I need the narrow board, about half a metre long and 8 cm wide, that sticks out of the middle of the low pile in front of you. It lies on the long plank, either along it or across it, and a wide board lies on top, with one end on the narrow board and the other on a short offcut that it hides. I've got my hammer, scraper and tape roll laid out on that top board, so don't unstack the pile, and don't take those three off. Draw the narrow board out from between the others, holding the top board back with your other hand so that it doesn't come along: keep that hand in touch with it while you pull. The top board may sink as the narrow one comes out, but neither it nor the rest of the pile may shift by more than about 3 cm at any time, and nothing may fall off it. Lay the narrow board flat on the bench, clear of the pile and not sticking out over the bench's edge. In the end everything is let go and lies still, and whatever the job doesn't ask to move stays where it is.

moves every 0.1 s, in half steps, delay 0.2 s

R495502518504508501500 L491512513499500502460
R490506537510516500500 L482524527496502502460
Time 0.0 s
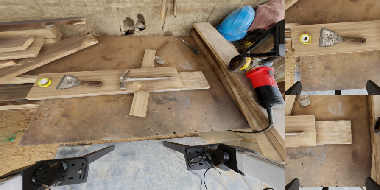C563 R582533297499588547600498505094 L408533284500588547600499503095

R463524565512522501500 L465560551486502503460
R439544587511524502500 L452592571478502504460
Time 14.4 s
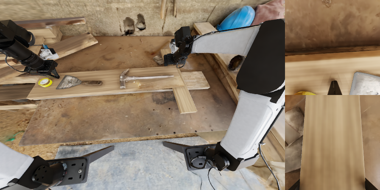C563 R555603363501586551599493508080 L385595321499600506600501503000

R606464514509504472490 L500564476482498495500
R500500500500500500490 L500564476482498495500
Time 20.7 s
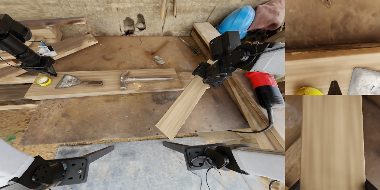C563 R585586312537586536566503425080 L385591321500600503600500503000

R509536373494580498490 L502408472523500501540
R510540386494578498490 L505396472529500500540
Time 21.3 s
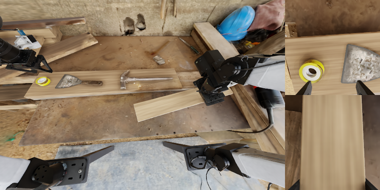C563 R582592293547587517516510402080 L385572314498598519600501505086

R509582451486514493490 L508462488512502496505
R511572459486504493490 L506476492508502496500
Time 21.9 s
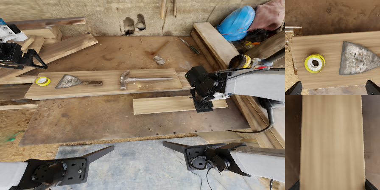C563 R582604289548587511507509401080 L386568313499597524600500504094

R514534454480500491490 L504486493
R514528454480500491490 L503484495
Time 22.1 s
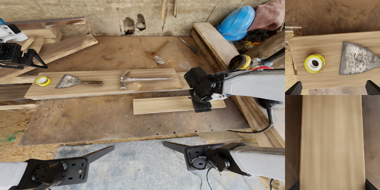C563 R582606289548587511507509401080 L386568313499597525600500504094

R513524456478500493490 L502488497
R512510457480500494490 L502494497
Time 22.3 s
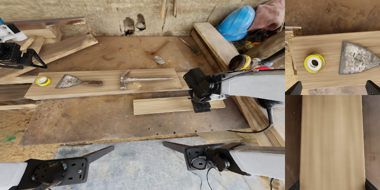C563 R583607289549587511507509401080 L386567313499597526600500504094

R512500457480500494490
R512502457480500494515
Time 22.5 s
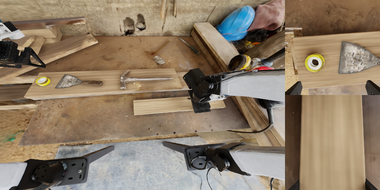C563 R583607289549587511507508401080 L386566313500596527600499504094

R512502457480500494515
R510502461482500495514
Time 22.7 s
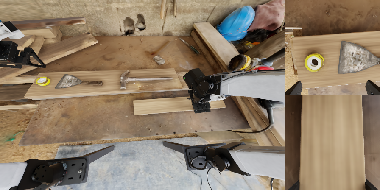C563 R583607288549587510507508401080 L386566313500597526600499504094

R511504459480500494500
R511508455478500493500
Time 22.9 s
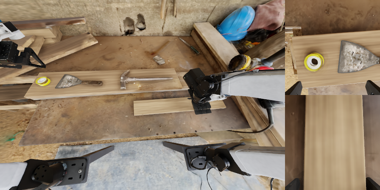C563 R582606289548587511507509401094 L387566312500597526600499504094

R513510453478500493500
R512500457480500494500
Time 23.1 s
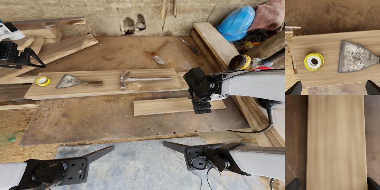C563 R583606288549587510507508401094 L387566312500597526600499504094

R510490463485500494500
R507470471488500497500
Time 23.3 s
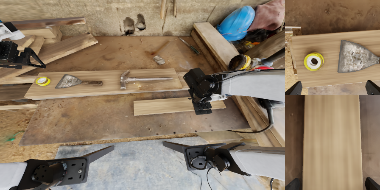C563 R583606287549587508507505400094 L387566312500597526600499504094

R506452477491500496500
R504428483499498494500
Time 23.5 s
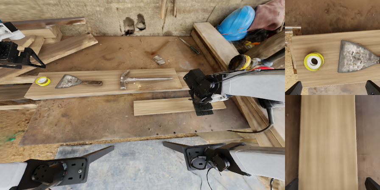C563 R583605285550587506507503400094 L387566312500597526600499504094

R505414486506498494500
R506410485512500493500
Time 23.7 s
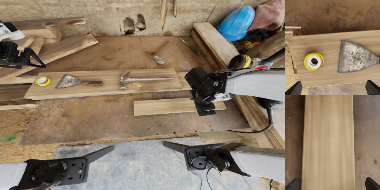C563 R583600285550587507507504400094 L387566312500597526600499504094

R510408485513500492500
R512430486508502491500
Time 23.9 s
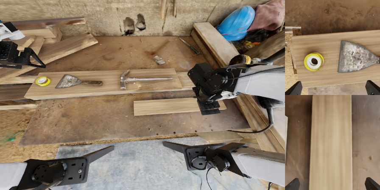C563 R582592285549587512508509401094 L387566312500597526600499504094

R512448486504500491500
R511474488498500492500
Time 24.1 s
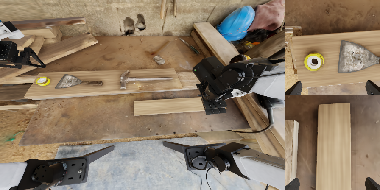C563 R582586285549586516508514401094 L386566313500597526600499504094

R510486490497500491500
R509492494497500493500
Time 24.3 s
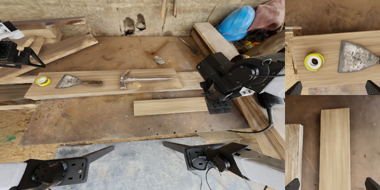C563 R583583284550585516507515401094 L386566313500597526600499504094

R508492498499500494500
R506492502
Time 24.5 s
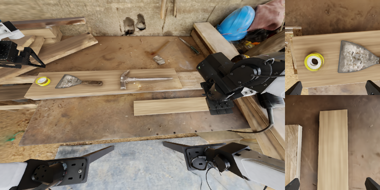C563 R583583284550585515507513401094 L386566313500597526600499504094

R506492502
R506494502
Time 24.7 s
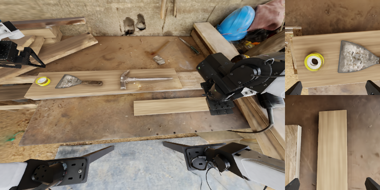C563 R583583284551585515508513401094 L386566313500597526600499504094

R506498499
hold
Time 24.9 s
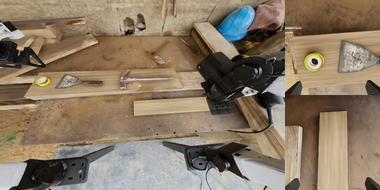C563 R583582284551584516508514401094 L386566313500597526600499504094

hold
hold
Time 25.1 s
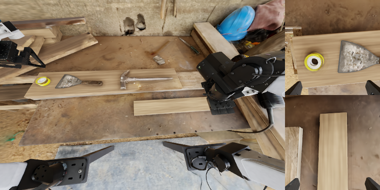C563 R584582284552584516508514401094 L386566313500597526600499504094

hold
hold
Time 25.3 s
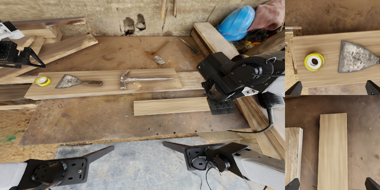C563 R584582284552584516508514401094 L386566313500597526600499504094

hold
hold
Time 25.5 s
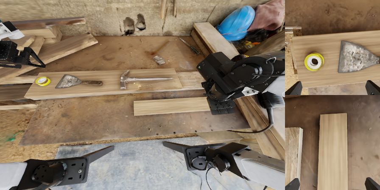C563 R584582284552584516508514401094 L386566313500597526600499504094

hold
hold
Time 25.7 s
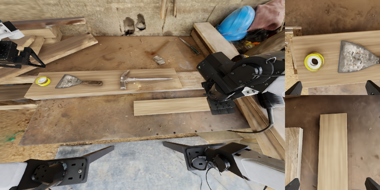C563 R584582284552584516508514401094 L386566313500597526600499504094

hold
hold
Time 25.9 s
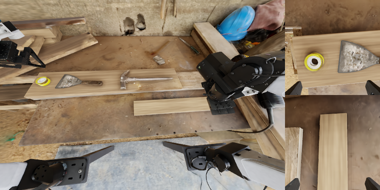C563 R584582284552584516508514401094 L386566313500597526600499504094

hold
hold
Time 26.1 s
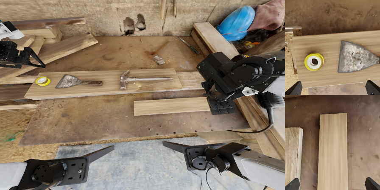C563 R584582284552584516508514401094 L386566313500597526600499504094

hold
hold
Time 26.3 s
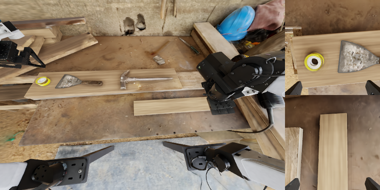C563 R584582284552584516508514401094 L386566313500597526600499504094

done
